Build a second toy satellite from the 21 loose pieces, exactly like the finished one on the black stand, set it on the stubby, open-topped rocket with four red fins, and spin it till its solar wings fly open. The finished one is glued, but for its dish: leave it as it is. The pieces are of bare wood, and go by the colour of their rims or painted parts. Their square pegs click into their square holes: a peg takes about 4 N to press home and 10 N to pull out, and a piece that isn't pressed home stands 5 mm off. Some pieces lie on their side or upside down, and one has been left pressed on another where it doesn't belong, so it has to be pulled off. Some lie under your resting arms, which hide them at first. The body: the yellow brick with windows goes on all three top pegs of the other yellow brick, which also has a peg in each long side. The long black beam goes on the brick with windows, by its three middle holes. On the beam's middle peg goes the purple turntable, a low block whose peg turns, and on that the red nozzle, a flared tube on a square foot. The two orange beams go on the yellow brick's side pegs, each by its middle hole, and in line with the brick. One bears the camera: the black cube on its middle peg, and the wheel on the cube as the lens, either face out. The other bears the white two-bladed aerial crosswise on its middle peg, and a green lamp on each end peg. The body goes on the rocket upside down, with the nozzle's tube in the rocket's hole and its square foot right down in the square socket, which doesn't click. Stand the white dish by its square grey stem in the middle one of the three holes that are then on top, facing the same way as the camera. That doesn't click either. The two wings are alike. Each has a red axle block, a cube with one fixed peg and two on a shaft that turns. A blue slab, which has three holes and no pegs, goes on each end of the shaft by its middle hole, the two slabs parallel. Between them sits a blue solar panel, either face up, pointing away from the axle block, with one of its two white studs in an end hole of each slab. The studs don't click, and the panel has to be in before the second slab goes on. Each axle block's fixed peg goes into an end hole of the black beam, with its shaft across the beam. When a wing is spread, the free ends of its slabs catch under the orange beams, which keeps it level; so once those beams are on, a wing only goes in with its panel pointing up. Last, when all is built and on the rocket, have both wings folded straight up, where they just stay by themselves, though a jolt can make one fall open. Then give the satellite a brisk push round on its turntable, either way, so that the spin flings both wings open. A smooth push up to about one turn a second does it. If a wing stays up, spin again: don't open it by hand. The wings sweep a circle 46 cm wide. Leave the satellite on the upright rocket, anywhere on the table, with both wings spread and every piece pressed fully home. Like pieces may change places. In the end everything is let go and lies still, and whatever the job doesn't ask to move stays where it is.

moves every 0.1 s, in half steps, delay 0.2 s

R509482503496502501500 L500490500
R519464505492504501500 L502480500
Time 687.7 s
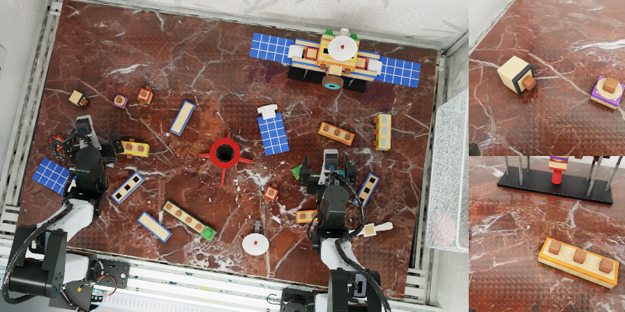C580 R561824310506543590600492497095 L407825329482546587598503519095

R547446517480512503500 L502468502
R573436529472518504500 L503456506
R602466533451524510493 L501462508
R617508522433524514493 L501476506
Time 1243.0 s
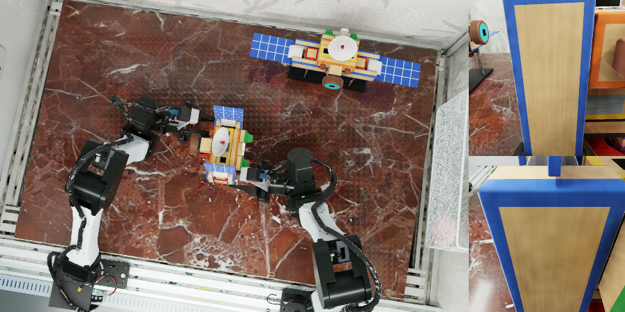C580 R498817293404526513514501599031 L492816326599501487487498401030

R528618471457522470490 L488620474449500522490
R528616471455522469490 L488610474451500522490
R528614471457522468490 L488608474451500522490
R521584481468516479490 L493580481464500516490
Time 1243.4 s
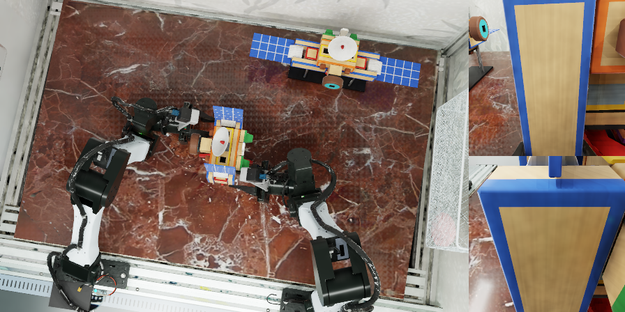C580 R498818293404526513513500599031 L492818326599500487487499401031

R513554490480512487490 L496550490479500509490
R507524495491506493490 L497522496492500503490
R500494500504500501490 L500492502506500499490
R500496498 L500494500
L500496500
L500496500
hold
L500496500
L500496500
hold
L500496500
L500496500
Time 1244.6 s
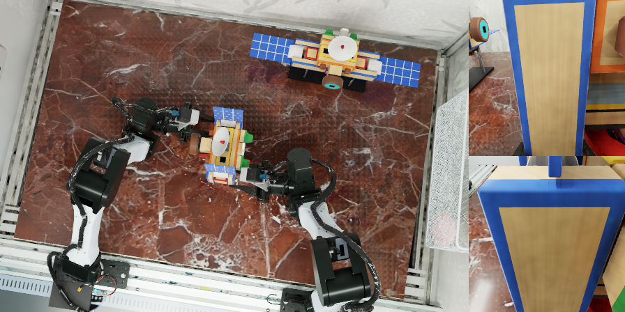C580 R498818293404526513513500599031 L492818327599500487487500401030

hold
hold
hold
hold
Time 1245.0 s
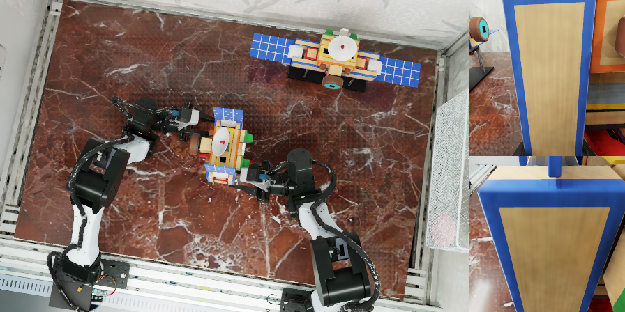C580 R498818293404526513514499599031 L492818327599501487487500401030

hold
hold
hold
hold
hold
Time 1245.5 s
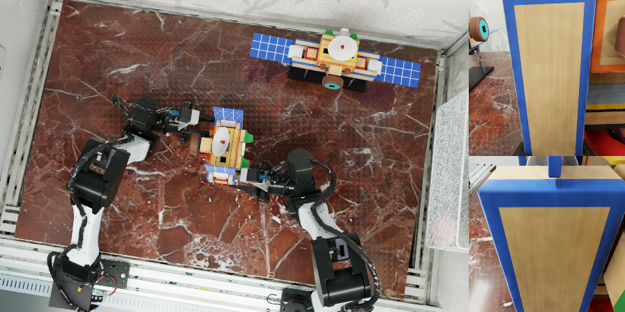C580 R498818293404526514514499599031 L492818327599501487487500401031

hold
R502500498494500501490 L500498502504500497490
R501500496488500502490 L501498504510500496490
R499500496488500502490 L500498502510500498490
R499500496492500501490 L501498504510500498490
R500498498494500501508 L500498502508500499508
L500498502508500497500
L500498502508500497500
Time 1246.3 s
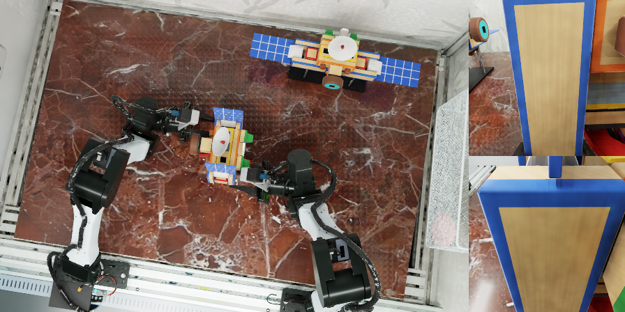C580 R498818293404526514515502599031 L492818327599501487487501401030

L500498502508500497500
L500498502508500497500
L500498502508500497500
R500500498496498503514 L500498502508500497514
L500498502508500497500
R498498498500498502496 L500502502504498499496
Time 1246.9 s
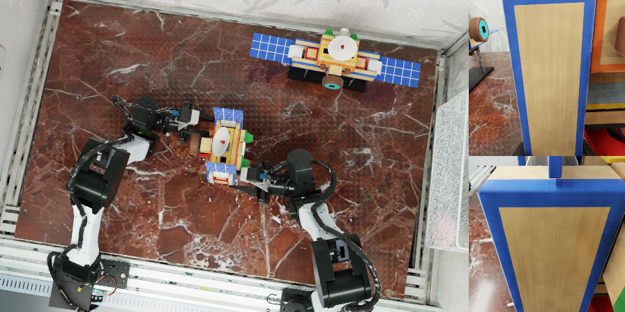C580 R499818293404526513515504599036 L492817326599500487487503401035

R500498500504498501489 L500512502494498503489
R500500502506498499494 L500518502489498506494
L500518502489498506500
L500516502488498504500
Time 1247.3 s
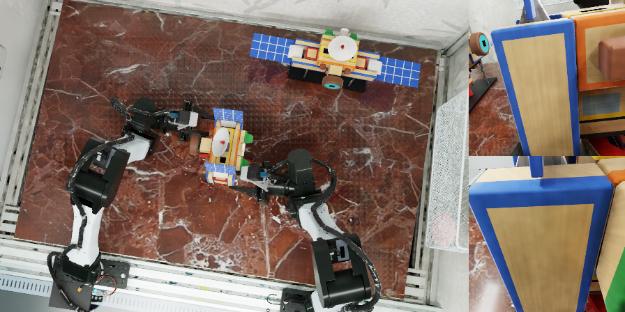C580 R498818293404526513515507599033 L492815327599499486486510401033

L500516500488498504500
L500514500490498504500
L500514500490498504500
L500512500492498503500
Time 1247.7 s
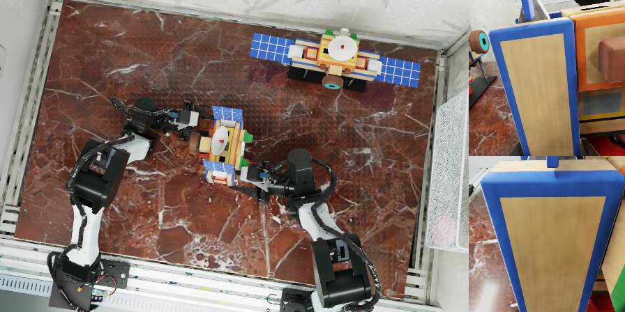C580 R498818293404526512514504599033 L492815327599499486486508401033

L500510500494500503500
L500510498494500503500
L500508498
L500508500
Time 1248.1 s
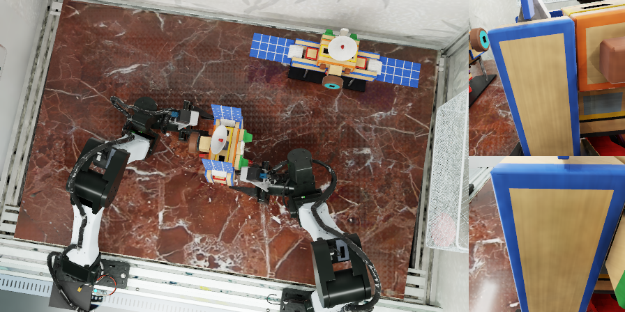C580 R498818293404526512514504599033 L492816327599500486486507401033

L500508500
L500506498
L500504498
L500496498
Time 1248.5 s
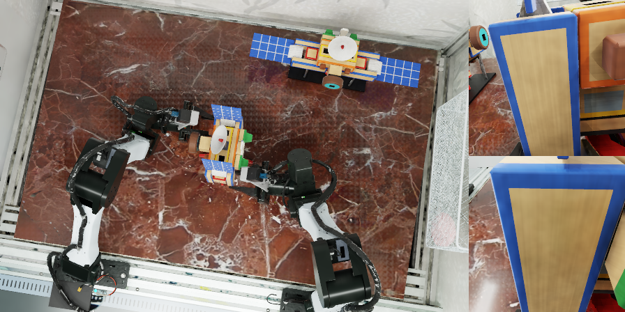C580 R498818293404526512514504599033 L492818327599501486486502401033

L500490500508500497500
L500488500508500497500
L500490500508500497500
L500490500508500497500
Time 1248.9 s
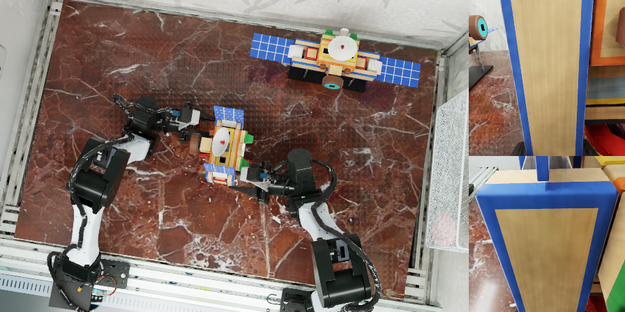C580 R498818293404526512514504599033 L492818327599501487487501401033

L500492500
L500494500
hold
hold
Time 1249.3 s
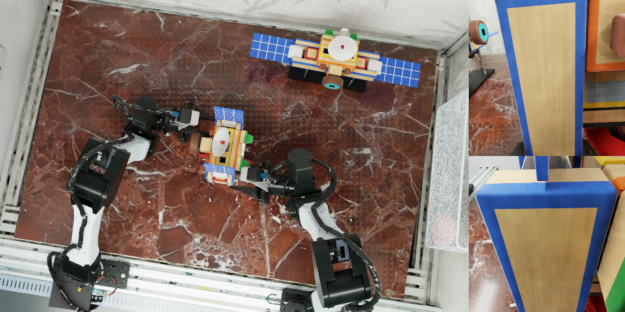C580 R498818293404526512514504599033 L492817327599500487487504401033

hold
hold
R500500500500500500514 L500500500498500500514
R500500500500500500514 L500500500498500500514
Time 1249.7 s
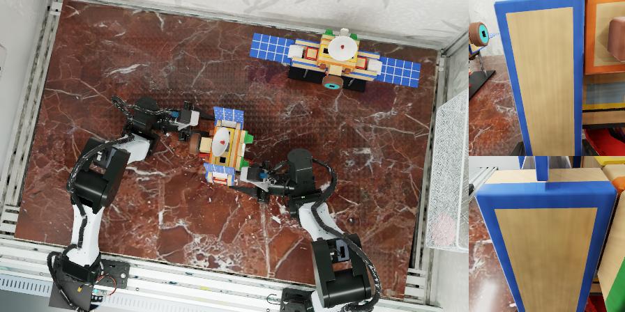C580 R498818293404526512514504599033 L492817327599500487487505401033

R500500500500500500508 L500500500498500500508
hold
hold
hold
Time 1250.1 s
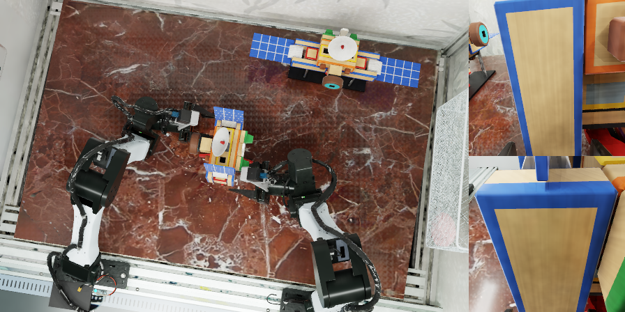C580 R499818293404526513514504599047 L492817327599500487487505401046

R504500499 L482498503
R510498498 L465496507500500500500
R518496497 L449494510
R521492495 L437490514504500499500
R525486490 L453486509506502497500
R526480488 L474482502508504497500
R528476486504494501500 L491480495508504497500
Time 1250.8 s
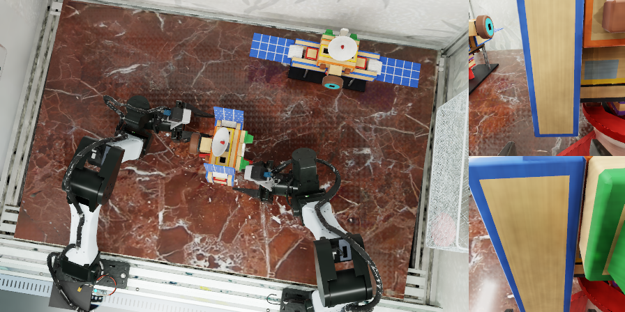C580 R502819293405527514516506598047 L484819329599501489489502401046

R526470486507494503500 L497484494504504499500
R516474485507494503500 L497486496
R505478483505494503500 L497486496
R498482486503494504500 L498484498
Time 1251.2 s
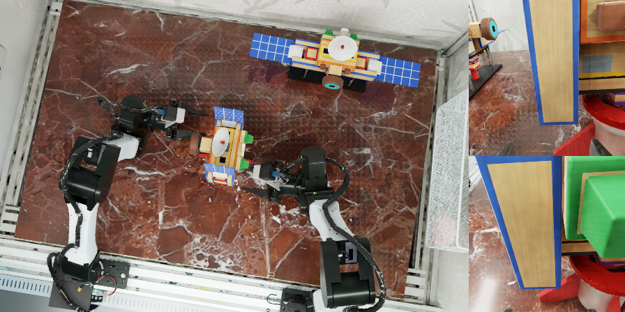C580 R507818293405528515517505598047 L483818329599500488488504401046

R496480488505494503500 L498484500
R496478490505496503500 L498488500
R497478492505496503500 L498494502
R497482494505496503500
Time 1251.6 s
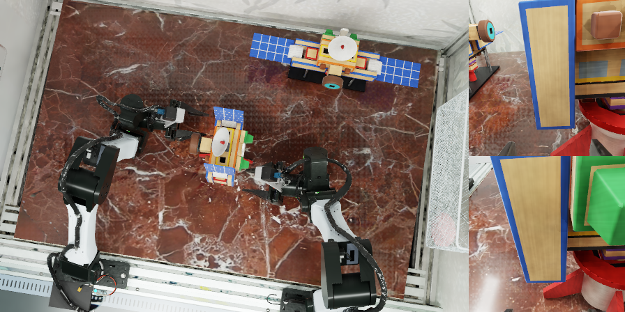C580 R507818292405528513515506599047 L483816328599500487487505401046

R497490496
R498496498
hold
hold
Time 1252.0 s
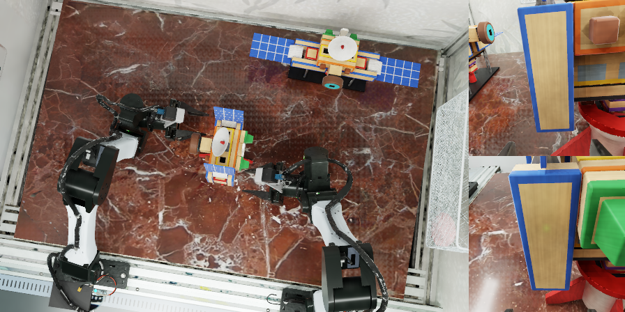C580 R507816292404526512514504599047 L483817328599500487487505401046

hold
R522492497506518497486 L479496479498494500500
R545484491509536495486 L455494460494486501500
R569470491518556497471 L424486427490478504500
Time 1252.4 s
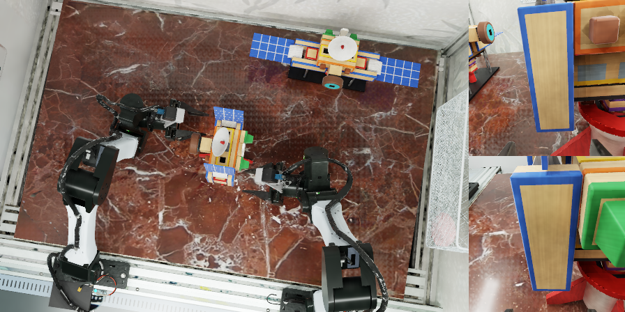C580 R507815291404526513514504599041 L483817328599500487487504401046

R583456503524572500478 L404476416492472503500
R567452528524570508482 L391464414494462503500
R549446543523566517493 L390458418498456502500
R516448566518552526493 L387444437502444502500
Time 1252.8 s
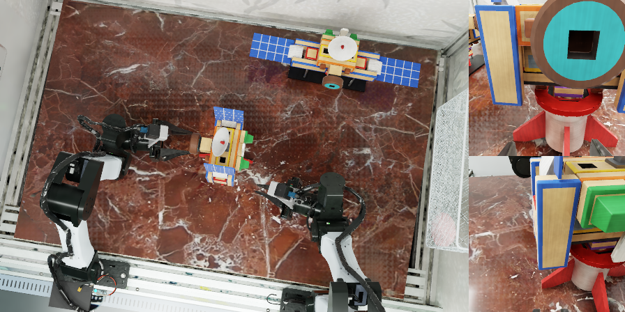C580 R517810286411523540540495592007 L468814312600503499499494400046

R497448573515544532500 L385432453507434503500
R485450571513534534500 L382414470510424502500
R485452563511528535500 L379410478507418503500
R497454547512524526500 L393422502500424502500
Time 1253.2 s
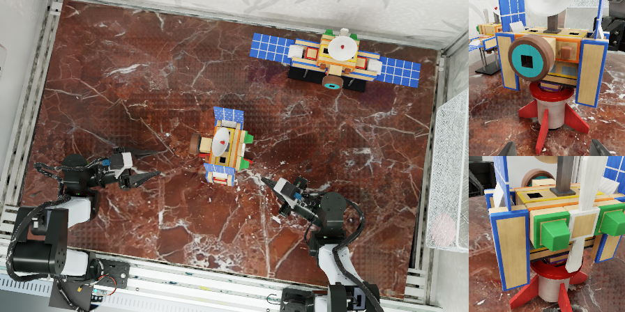C580 R516806294418512556556497583000 L449801300595502531531501405046

R505458534513518518500 L407440527490432498500
R510466523512516512500 L441478574475456494500
R511478517509514509500 L463492613473474494500
R508488515505512505500 L482488634481488495500
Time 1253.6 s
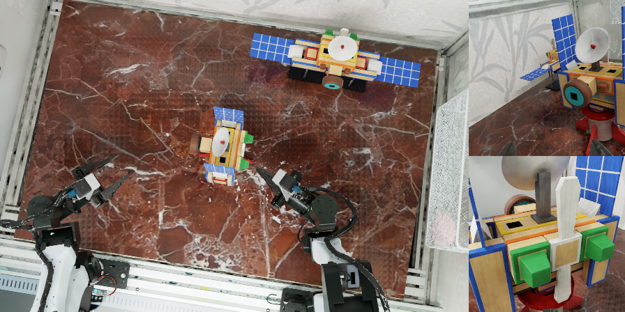C580 R515802298420503560560500580000 L435783299580497560560514421046

R508494513503510504500 L493480635490492498500
R506498511502508502500 L491468599502492500500
R505498507502506502500 L486454567510488500500
R503500504 L485468537508490501500
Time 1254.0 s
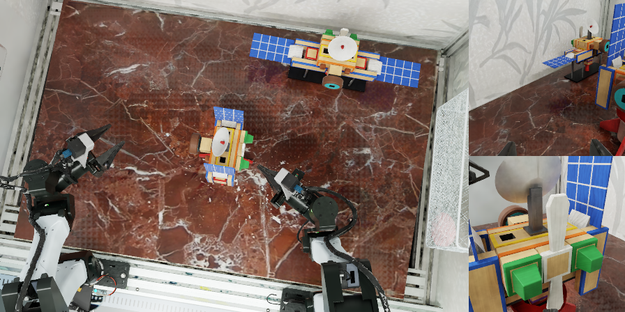C580 R515800299422501563563500578000 L432783320577504564564502423046

L490486524504492499500
L493494519
R500502498 L495498517
R499504496 L494498515
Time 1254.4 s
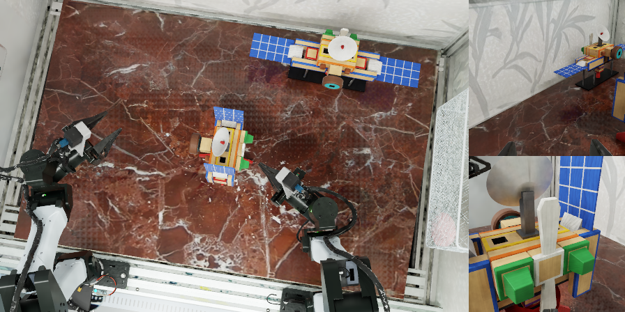C580 R516800300424499565565499576000 L432780322575502566566505425046

R500504498 L496496515
R500504498 L496494513
R500504498 L497492509
R500504498 L501494504
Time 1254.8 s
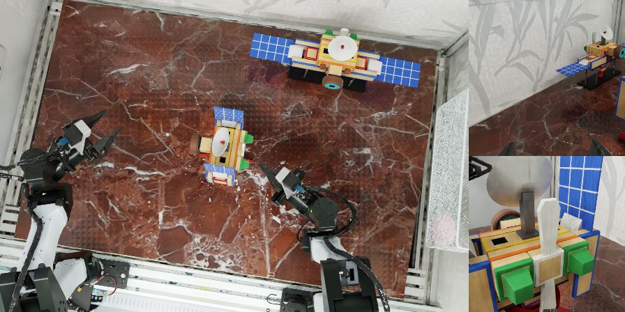C580 R516800300424499565565499576000 L431780324574502567567505426046

R499504496
R500504498
R500504498
R500504498
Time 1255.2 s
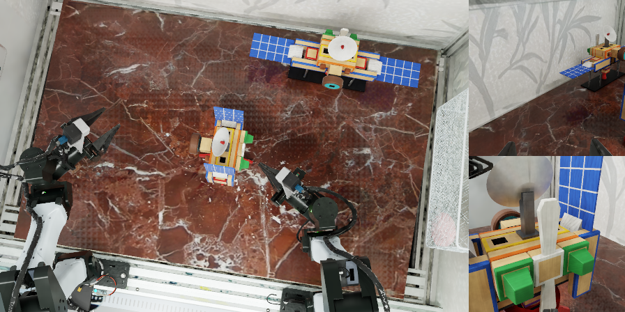C580 R516800300424499565565499576000 L431779324573501568568506427046

R500504498
R500504498
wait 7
R493498507
R484500513
R475498522
R471496533
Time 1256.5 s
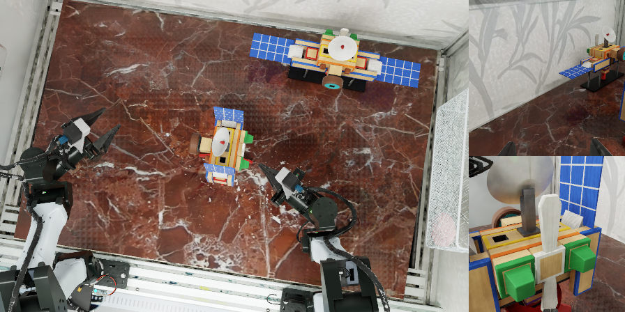C580 R515801300423500564564500577000 L431779324574501568567505426046

R474490539
R478490538
R485492533
R488494530
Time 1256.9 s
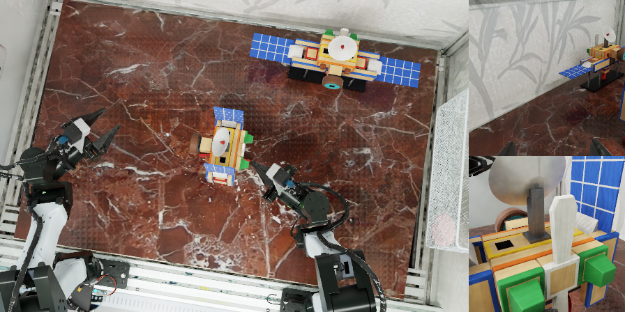C580 R509801303422501562562500578000 L431779324574501568567505426046

R493494523
R497492519
R500490514
R500490514
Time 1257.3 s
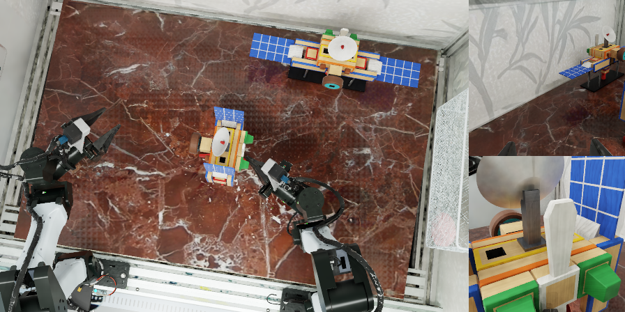C580 R508802305422501563563501578000 L431779324574501568567505426046

R500490514
R500488514
R500492510
R501496506
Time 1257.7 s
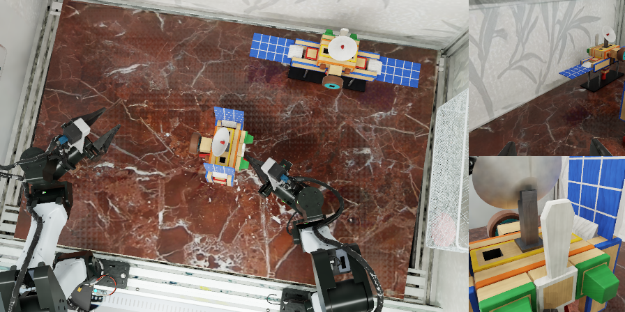C580 R508801306423501564564500577000 L431779324574501568567505426046

hold
hold
R488498490500494500500
R476498477500490500500
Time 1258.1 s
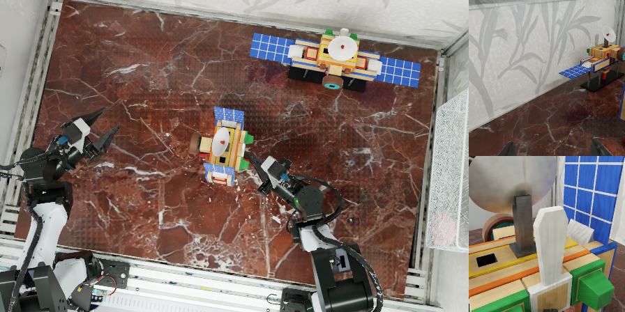C580 R508801306423500564564500577000 L431779324574501568567505426046

R445498421500476500500
R419498369500466500500
R460456294490468498500
R502450301487476496500
R551416296483488495500
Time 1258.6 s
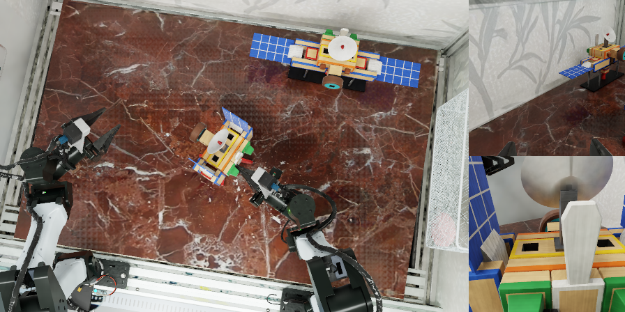C580 R498801290416503554554502584000 L431779324574501568567505426046

R558470325468494487500
R597508357426522477500
R637514382392550470500
R641508405390560472500
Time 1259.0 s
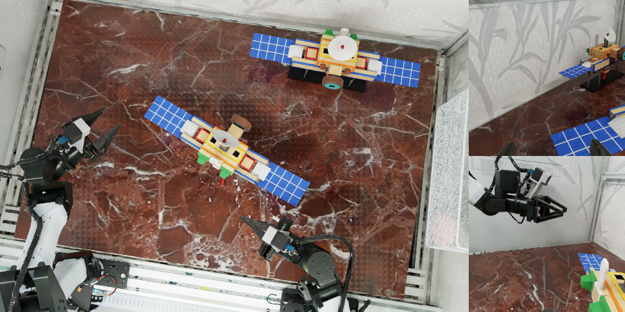C580 R506778263414493550551494586000 L431779324574501568567505426046

R644496411397566477500
R612516412414552483500
R573544422427536489500
R533566440444516494540
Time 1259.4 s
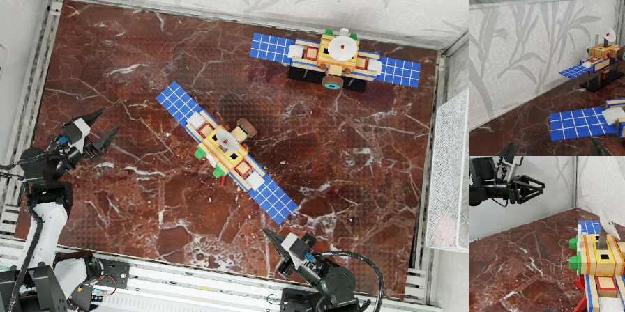C580 R521769258429516568570512570000 L431779324574501568567505426046

R507574467459502496540
R503550479473500498533
R500528488486500500508
R499516492494500501505
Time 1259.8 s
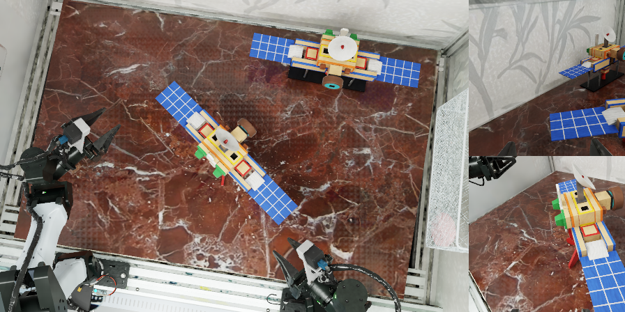C580 R526775251435533568576524561043 L431779324574501568567505426046

R499508496
R500504498
hold
hold
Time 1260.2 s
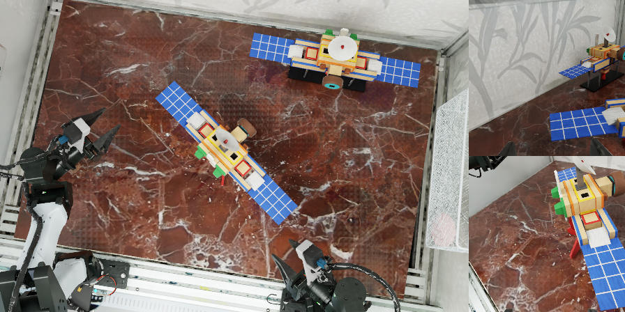C580 R526777251435535567576525560047 L431779324574501568567505426046

hold
hold
hold
hold
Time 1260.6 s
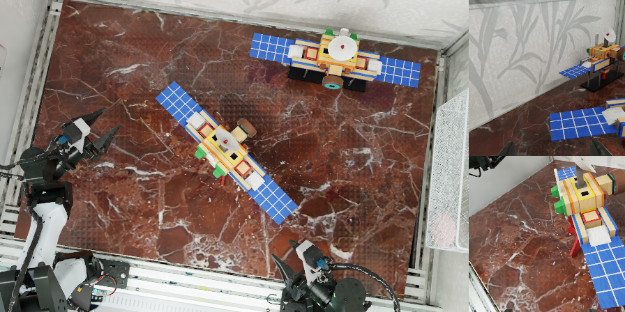C580 R526778251435535567576526560047 L431779324574501568567505426046

hold
hold
hold
hold
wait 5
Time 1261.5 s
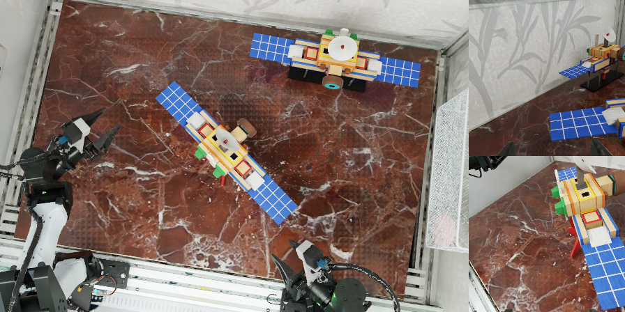C580 R526777251435535568576526560047 L431779324574501568567505426046

hold
hold
hold
hold
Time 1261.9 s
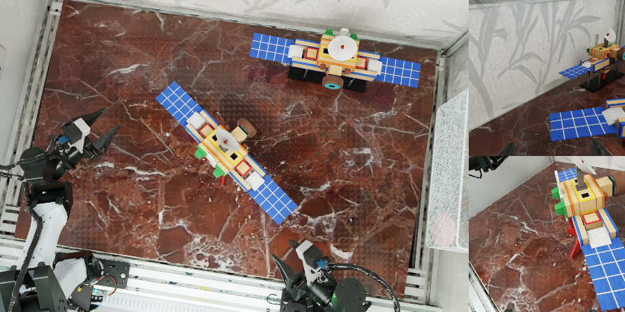C580 R526777251435534568576525560047 L431779324574501568567505426046

done
